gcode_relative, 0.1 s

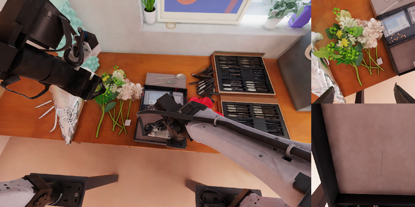R 213 -112 17, 0 7 -100, 100 -7 0, 17. L 307 146 242, 34 -16 -93, -42 -91 0, 78. Camera 98 -66 572, 43 6 -90, 6 -100 -3

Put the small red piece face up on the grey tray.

T1 G91 G1 X0.8 Y0.5 Z0.6 A0.1 B0.0 C-0.3 S3.0
T2 G91 G1 X0.0 Y0.0 Z0.0 A0.0 B0.0 C0.0 S78.3
